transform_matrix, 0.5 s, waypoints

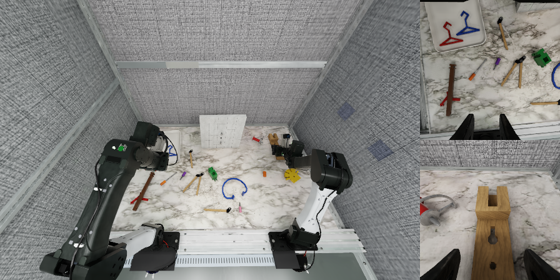R 522 -395 37, 87 3 -49, 3 -100 0, 74. L 245 266 283, 40 -4 -92, -10 -100 0, 31. Camera -57 67 796, 64 0 -77, 0 -100 0
right matrix: 0.486 0.033 0.873 0.522 0.020 -0.999 0.027 -0.395 0.874 0.005 -0.487 0.037; gripper: 0.074
left matrix: 0.911 -0.096 0.402 0.245 -0.089 -0.995 -0.037 0.266 0.403 -0.002 -0.915 0.283; gripper: 0.031

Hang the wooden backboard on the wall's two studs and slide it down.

right matrix: 0.492 0.033 0.870 0.556 0.015 -0.999 0.030 -0.397 0.870 -0.002 -0.492 0.017
left matrix: 0.912 -0.089 0.402 0.245 -0.087 -0.996 -0.024 0.266 0.402 -0.013 -0.916 0.283; gripper: 0.030
